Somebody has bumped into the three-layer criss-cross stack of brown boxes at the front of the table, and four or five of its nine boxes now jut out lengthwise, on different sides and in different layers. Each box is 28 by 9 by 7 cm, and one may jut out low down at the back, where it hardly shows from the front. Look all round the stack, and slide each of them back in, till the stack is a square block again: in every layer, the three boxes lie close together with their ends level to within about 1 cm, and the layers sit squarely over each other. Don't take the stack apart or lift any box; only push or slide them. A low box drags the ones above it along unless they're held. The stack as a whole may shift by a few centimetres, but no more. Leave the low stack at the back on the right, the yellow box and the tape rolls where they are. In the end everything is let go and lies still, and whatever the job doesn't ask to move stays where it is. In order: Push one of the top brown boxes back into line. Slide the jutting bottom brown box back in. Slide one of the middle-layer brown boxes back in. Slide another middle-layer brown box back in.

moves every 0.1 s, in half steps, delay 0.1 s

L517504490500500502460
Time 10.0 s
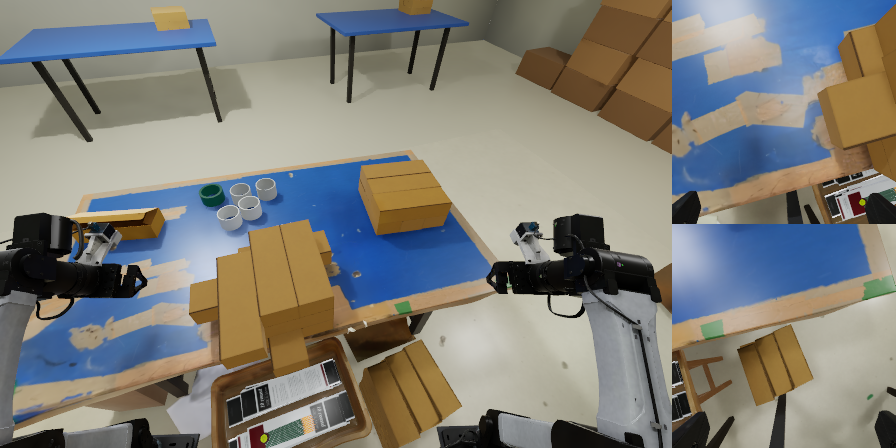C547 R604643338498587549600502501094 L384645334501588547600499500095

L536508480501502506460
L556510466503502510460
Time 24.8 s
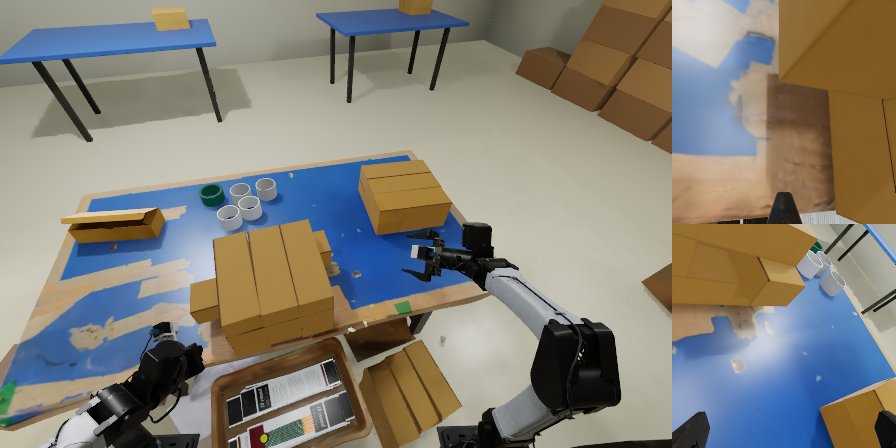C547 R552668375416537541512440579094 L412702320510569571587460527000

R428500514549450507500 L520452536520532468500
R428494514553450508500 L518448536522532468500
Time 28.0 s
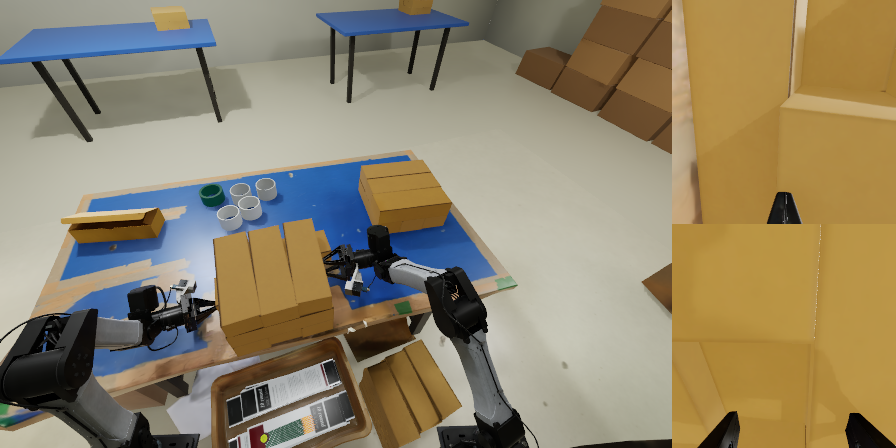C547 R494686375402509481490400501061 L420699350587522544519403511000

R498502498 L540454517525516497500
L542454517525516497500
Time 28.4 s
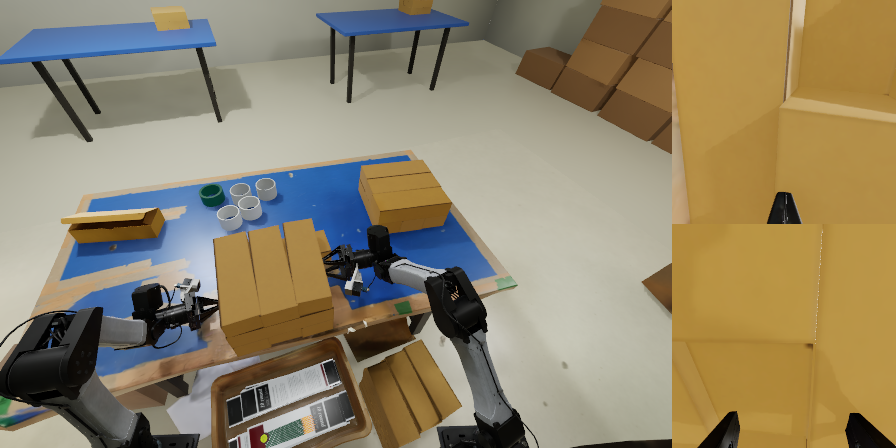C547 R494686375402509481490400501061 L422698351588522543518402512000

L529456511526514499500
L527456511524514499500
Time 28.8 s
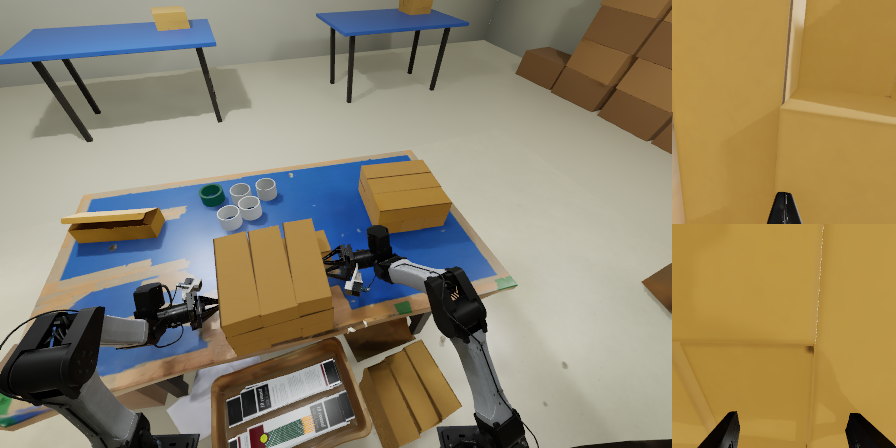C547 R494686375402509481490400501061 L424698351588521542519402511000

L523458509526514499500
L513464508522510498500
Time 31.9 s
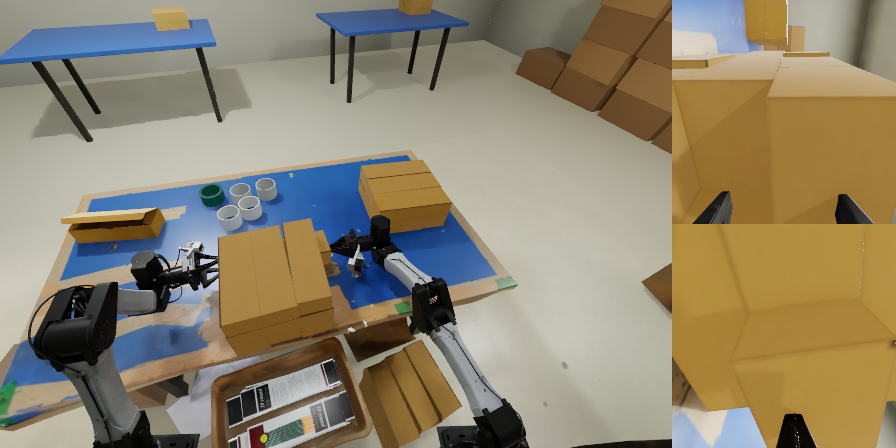C547 R497696401402502481495401516000 L419682374593503537503400499060

R434492477 L495522511490492499500
R432492474 L497512506494496499500
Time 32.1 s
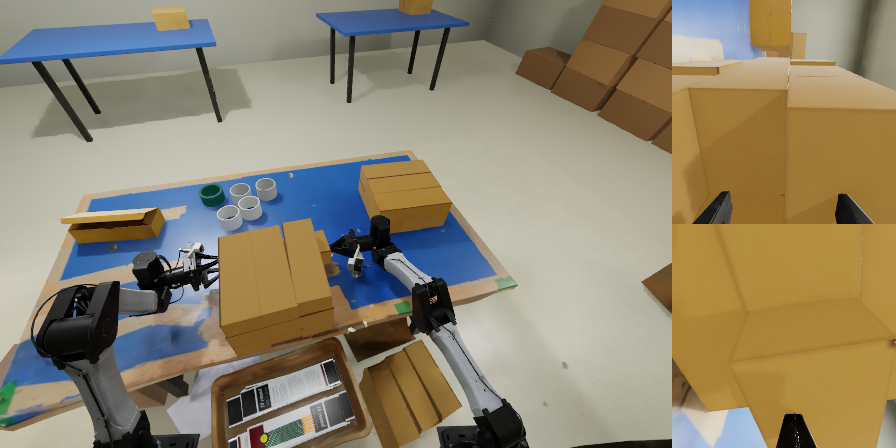C547 R496696402402502482495402517000 L419684375592503539503400501060

R427492470 L498506502
R425492466496500500500
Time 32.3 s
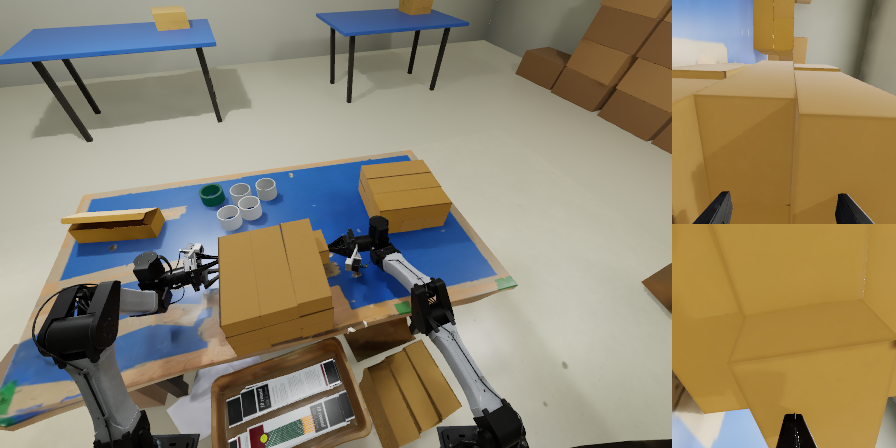C547 R494695401401502484496401516000 L419684375592504540503400503060

R428494464
R435494467
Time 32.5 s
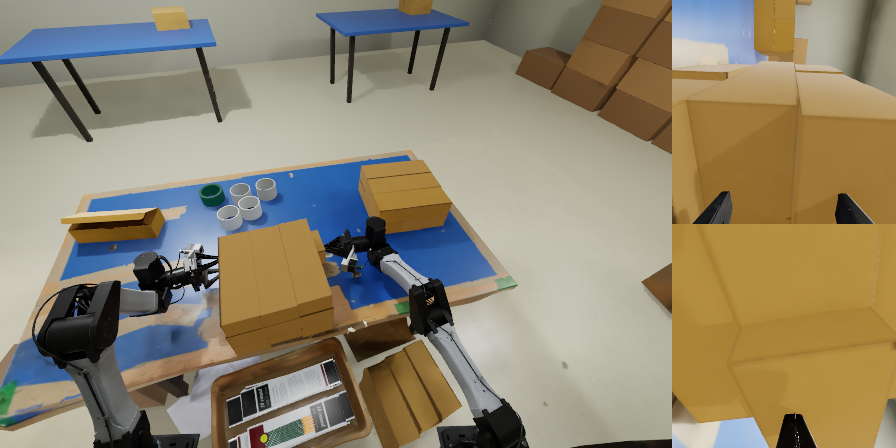C547 R491696401401502485496402517000 L419685375591504540503400503060

R441494467
R443492466
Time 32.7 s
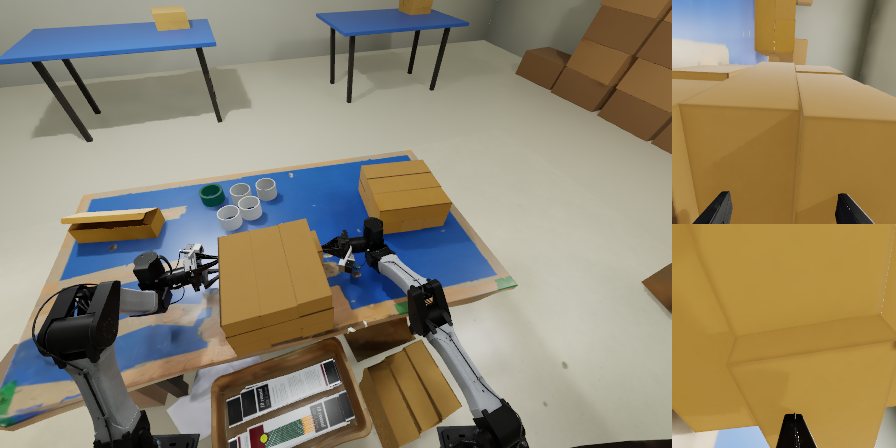C547 R490695401401502486496402517000 L419685376591504541503400503060

R441494465
R442494463498496500500
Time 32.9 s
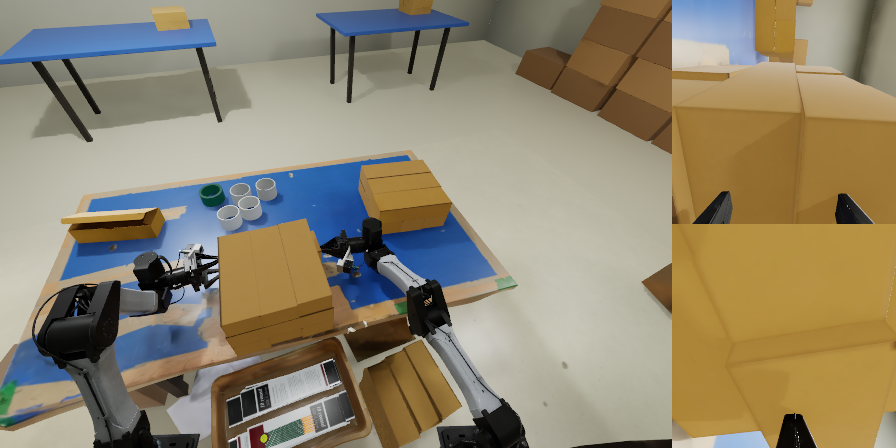C547 R489695400401502486496402517000 L418685376591504541503400503060

R440494463
R446494464
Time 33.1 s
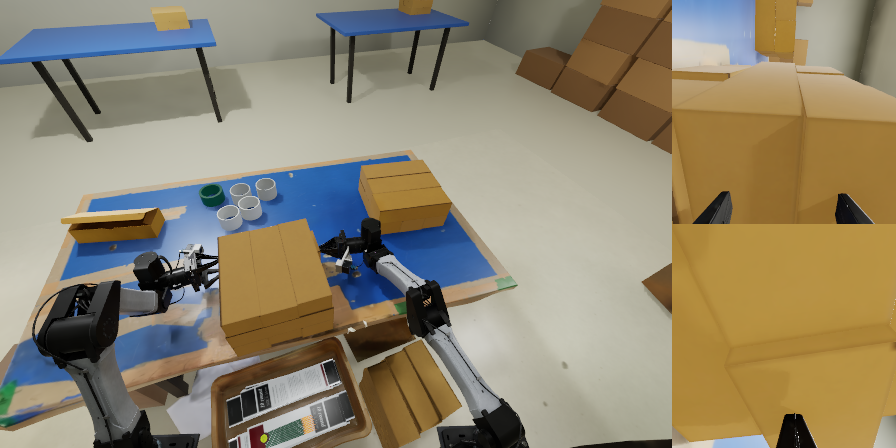C547 R487695400401502487496402517000 L418685376591504541503400504060

R451494466
R457494467496494500500
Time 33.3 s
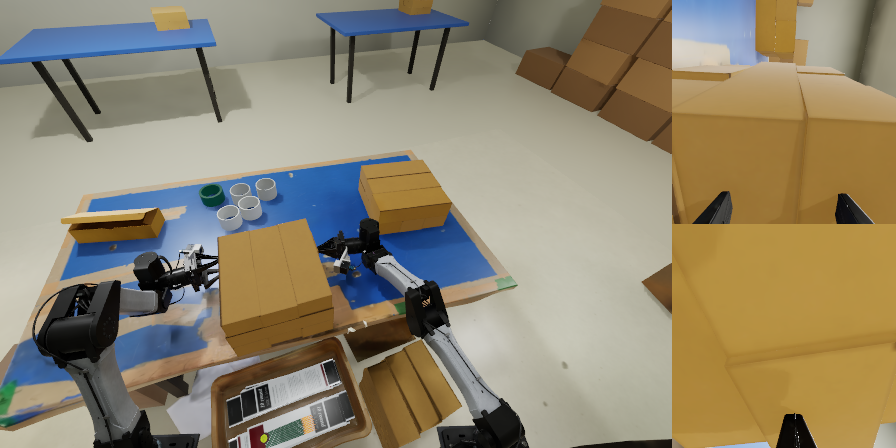C547 R487695400401502487496402517000 L418685376591504541503400504060

R457494467496494500500
R457494467496494500500
R457494467496494500500
R459494467496494500500
R459494467496494500500
R452494460496492500500
R447494454496490500500
R447494454496490500500
R449494456496490500500
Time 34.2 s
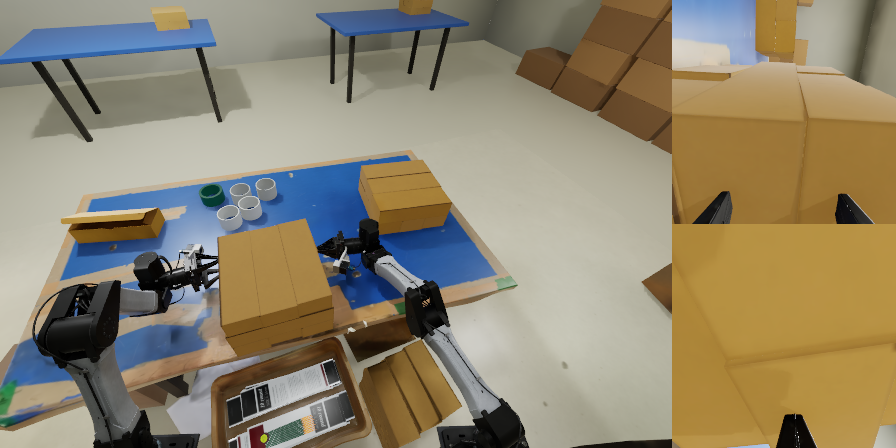C547 R486696400401502487496402517000 L418685376591504541503400504060

R465494470496494500500
R482492484496498500500
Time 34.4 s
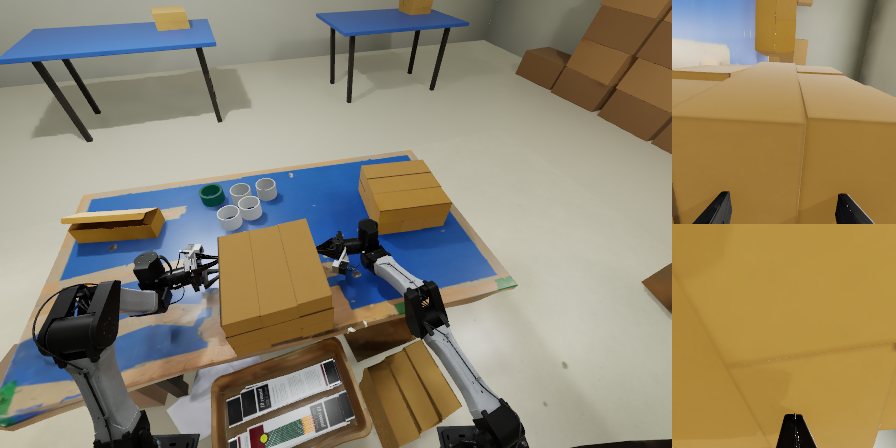C547 R486696400401502487496402517000 L418685376591504540503400504060

R504494498 L483500494
R525494511496500500500 L465502488
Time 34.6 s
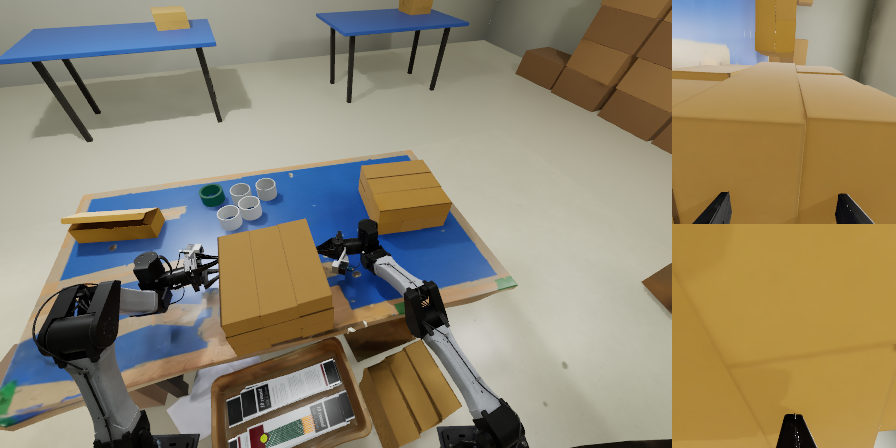C547 R486696400401502487496402517000 L418685375592504540503400503060

R546484517498498502500 L446488482500498498500
R568472524 L432472480500494498500
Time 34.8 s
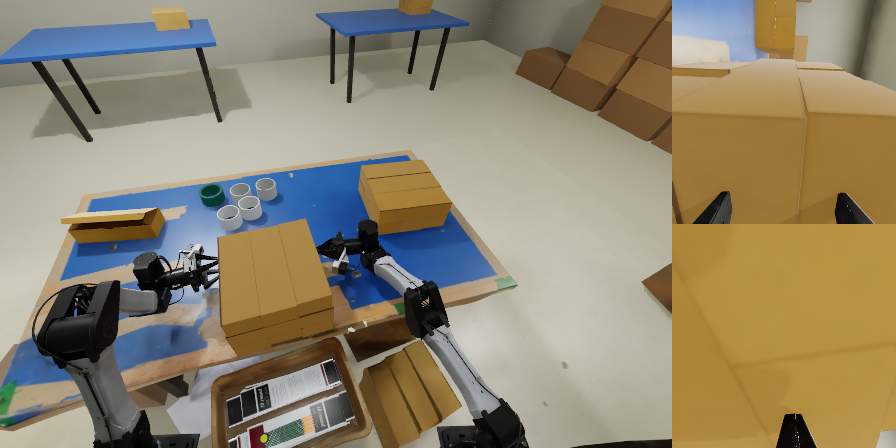C547 R486696399401502486495402518000 L417685374592504539503400503060

R581448531500500502540 L426448480500488498500
R590422540502502502540 L432426474502488498500
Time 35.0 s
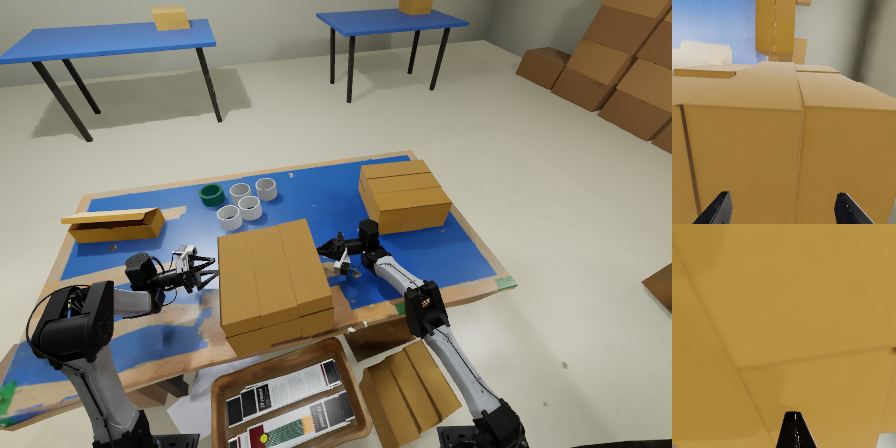C547 R489698399401502484495402520014 L410684374591503542502400504060

R592386542506504505540 L439408471504486498535
R589356536509504507540 L441406471502486498535
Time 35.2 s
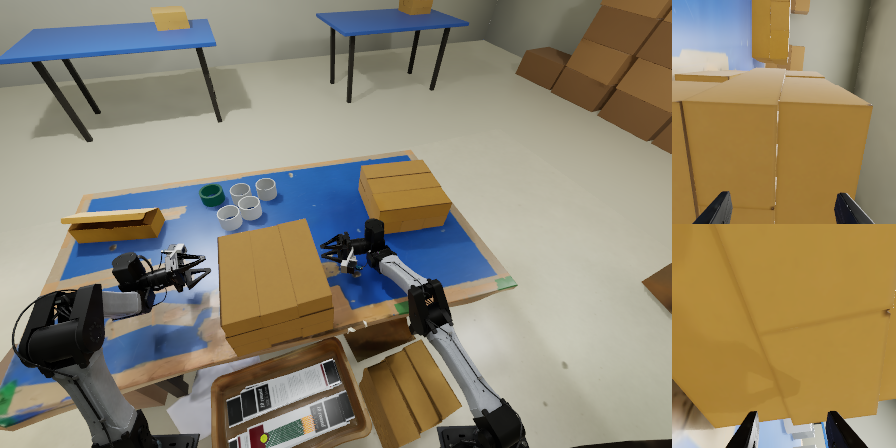C547 R495697402401502485494403522046 L405677373589502545502400500076

R562368523511502507540 L458440477498490498518
R560370519510502505529 L460446477494488495500
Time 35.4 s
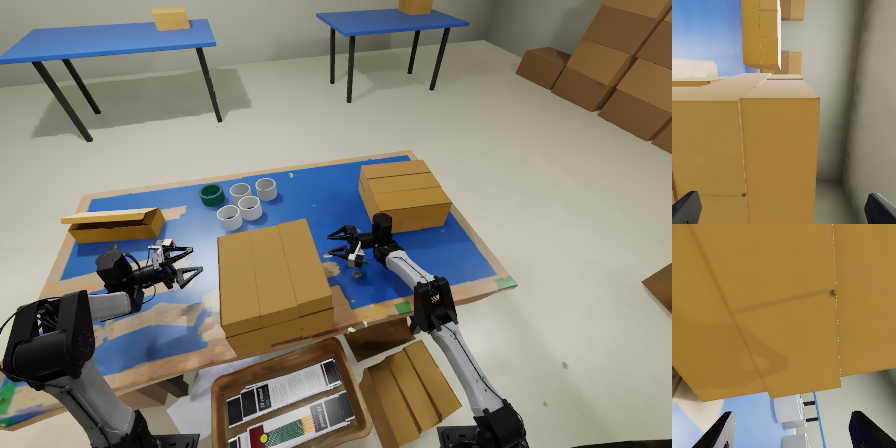C547 R500688405401501485496402520081 L401671371588501548503400498094

R565384517506504505513 L456444479492488495500
R566392517504504502505 L452436477494486495500
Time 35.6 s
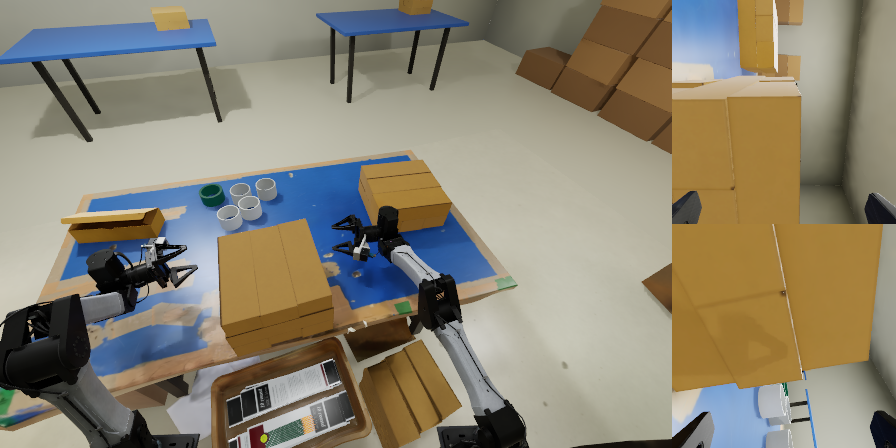C547 R502684405401501485496402519094 L399669371587501549502400499094

R567388515504504502500 L452430477498486498500
R559406517506506503500 L470448483498490498500
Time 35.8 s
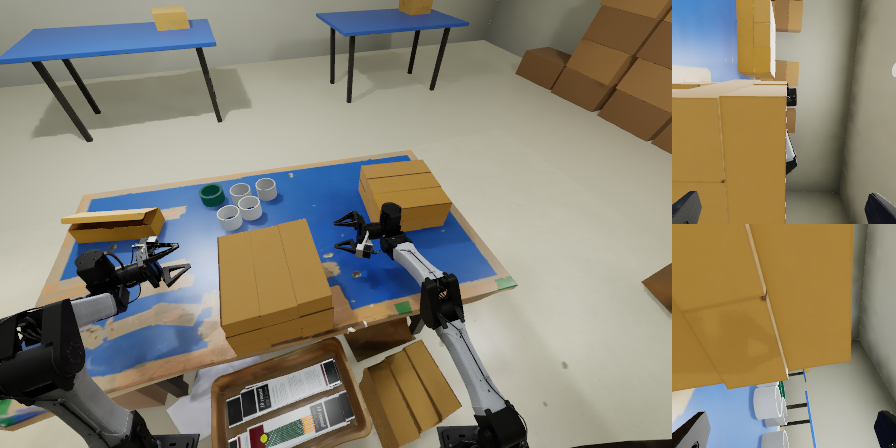C547 R506678406401500484497402519094 L395663369585501553502400498094

R545424513506506503500 L485468490496494498500
R531438509504504502500 L490480495496496498500
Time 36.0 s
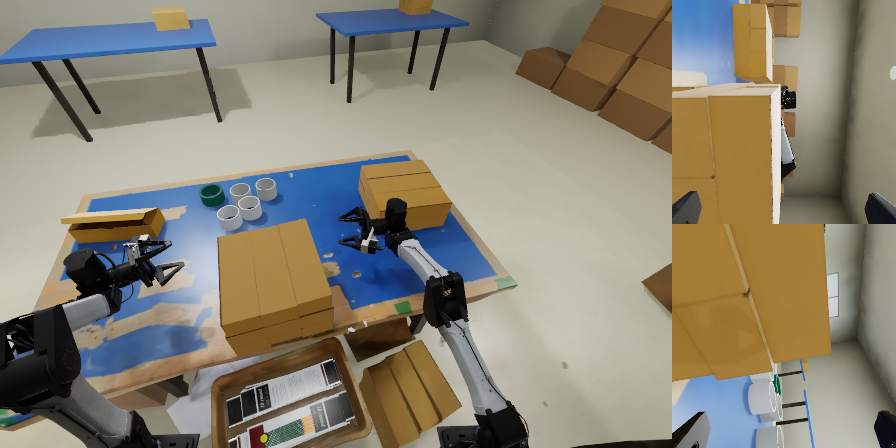C547 R508677407401500485497402519094 L394662368585501553502400499094

R525446509504504502500 L492482495
R523448507504504502500 L492480495
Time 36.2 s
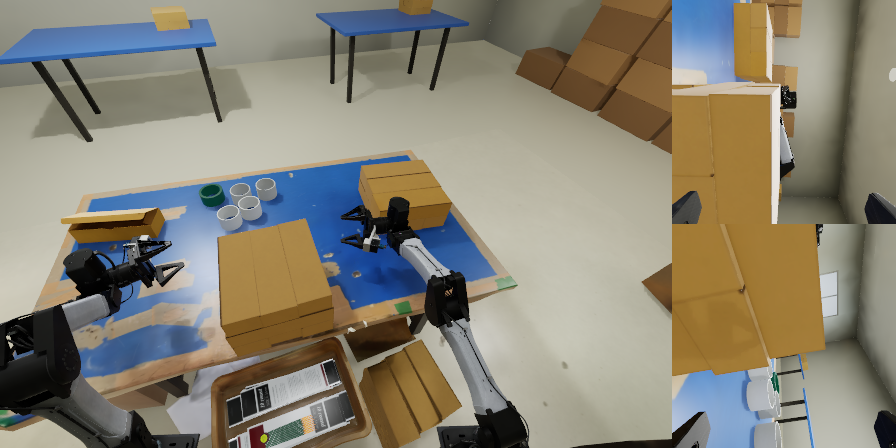C547 R509676407401500485497402519094 L394662368585501553501400500094

R521452508504506502500 L490480495
R519456506506504503500 L492480495
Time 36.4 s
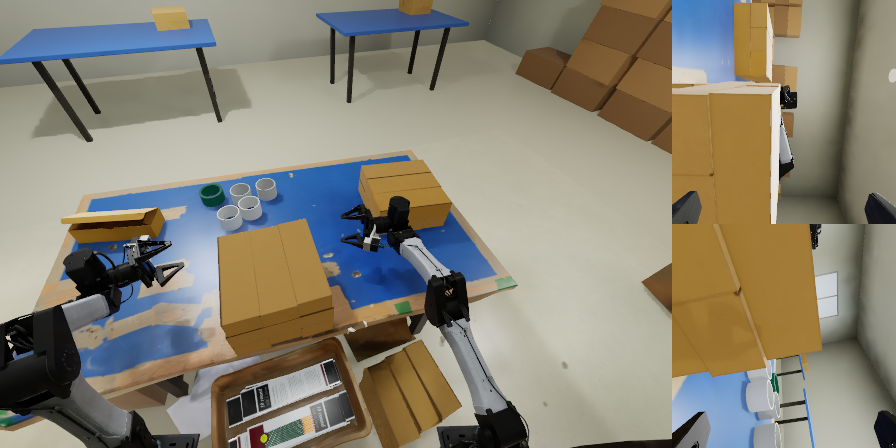C547 R509675406401500485497402520094 L394662368584501553501400501094

R515462506506504503500 L494486497
R513480506 L496492500
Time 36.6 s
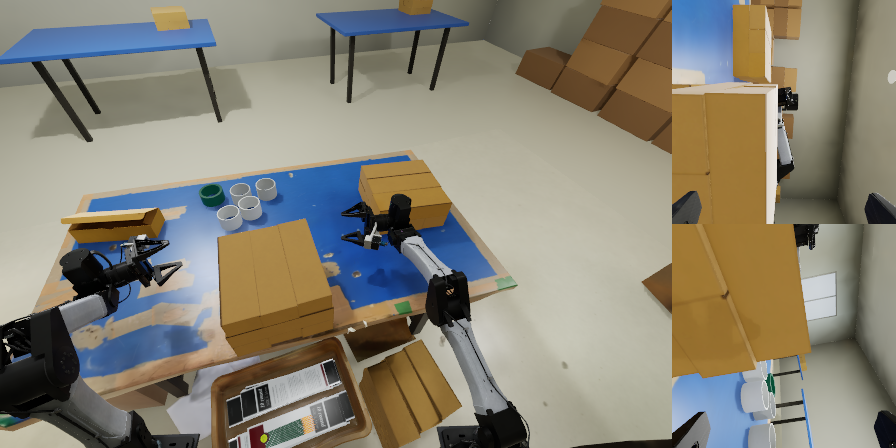C547 R510670407401499486498402518094 L393660368584501554501400500094

R506498505
R500510502
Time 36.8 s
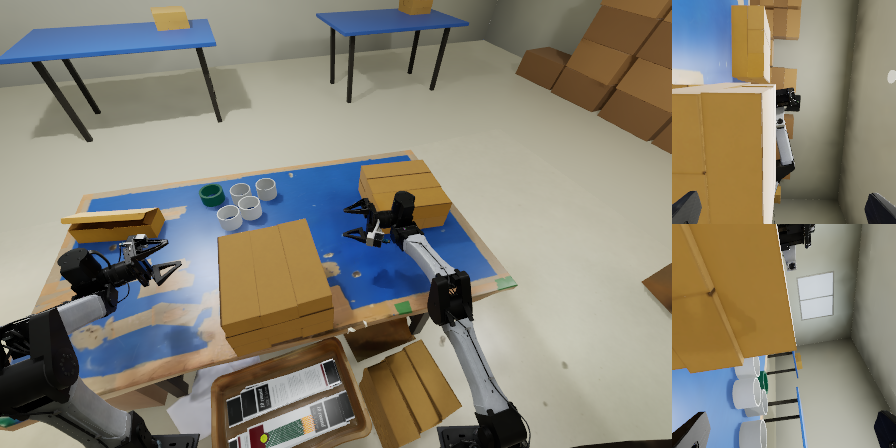C547 R511668407401499487499401516094 L393660368584501554501400500094

R496512500
R498512500
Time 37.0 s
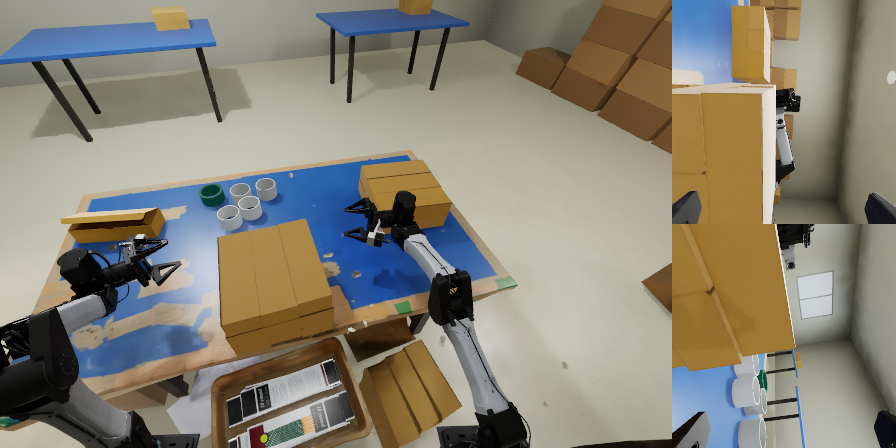C547 R511669407401499487499401517094 L393660368584501554501400500094

R498508500
hold
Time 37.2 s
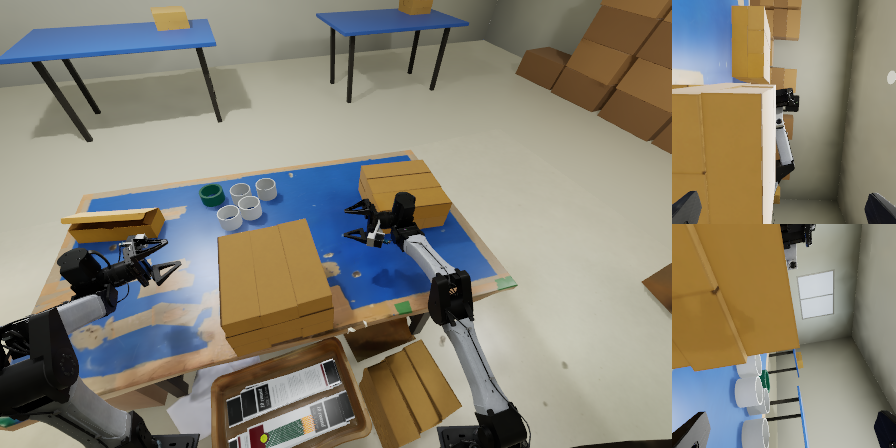C547 R511670407401499487499402518094 L393660368584501554501400500094

hold
hold
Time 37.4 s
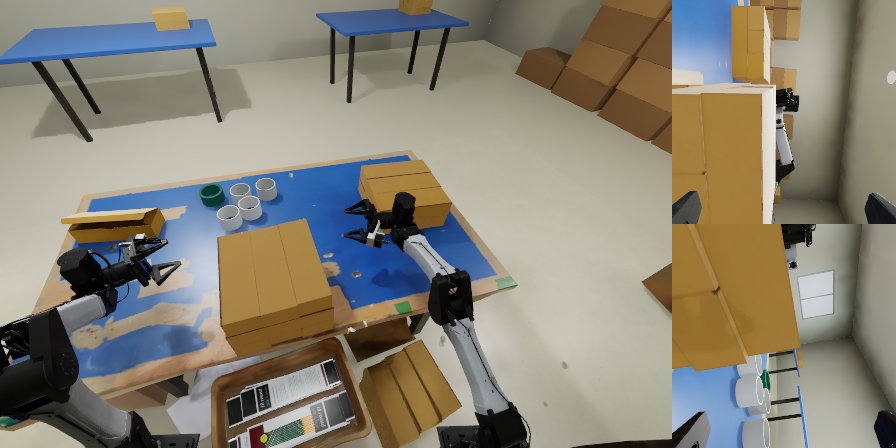C547 R511670407401499487499402518094 L393660368584501554501400500094

hold
hold
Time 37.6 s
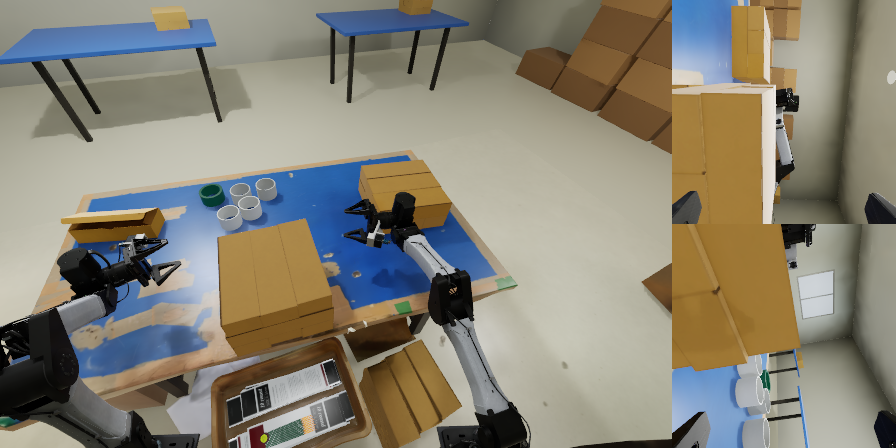C547 R511670407401499487499402518094 L393660368584501554501400500094

hold
hold
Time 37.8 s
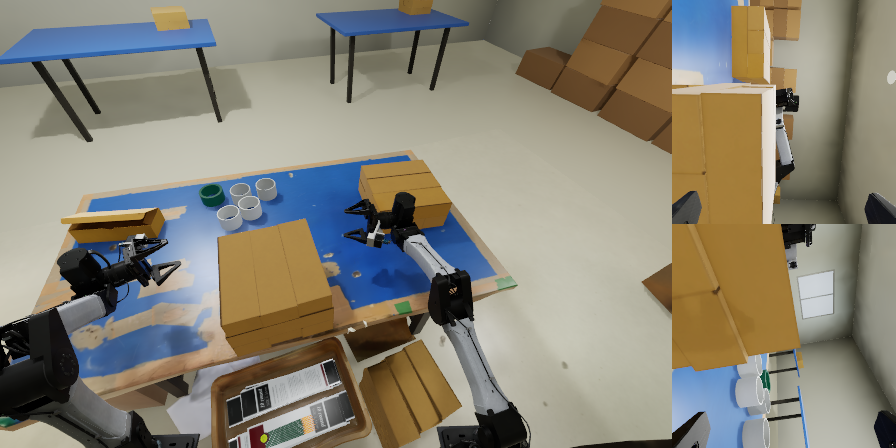C547 R511670407401499487499402518094 L393660368584501554501400500094

hold
hold
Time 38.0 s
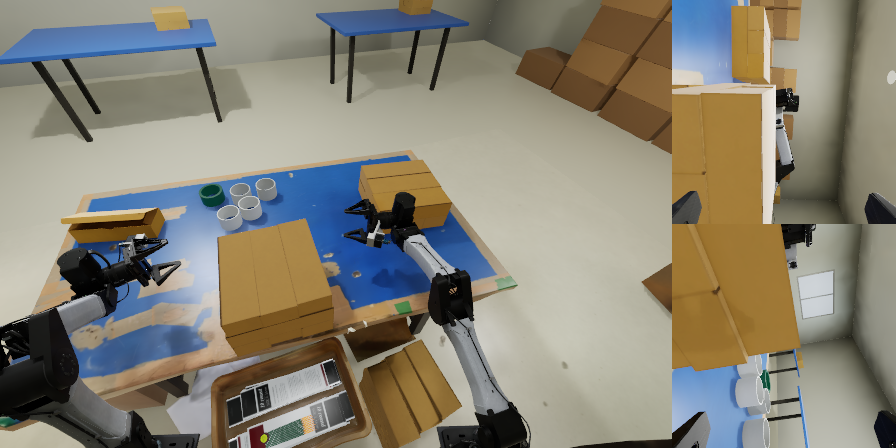C547 R511670407401499487499402518094 L393660368584501554501400500094

hold
hold
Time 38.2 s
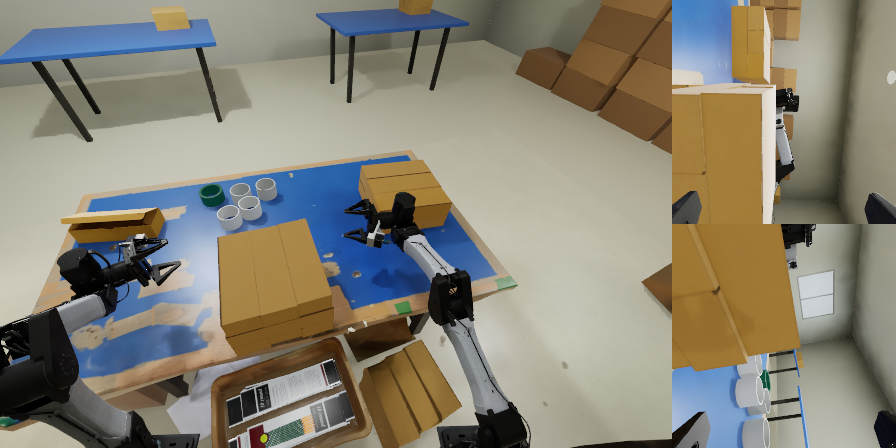C547 R511670407401499487499402518094 L393660368584501554501400500094

hold
hold
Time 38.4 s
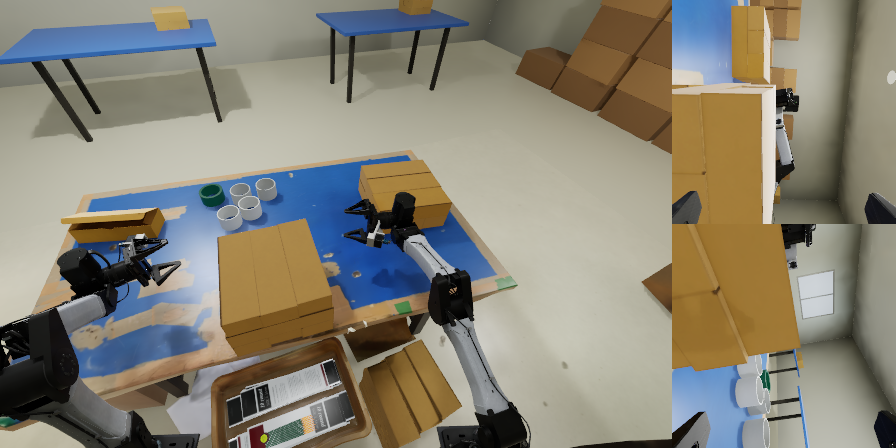C547 R511670407401499487499402518094 L393660368584501554501400500094

done
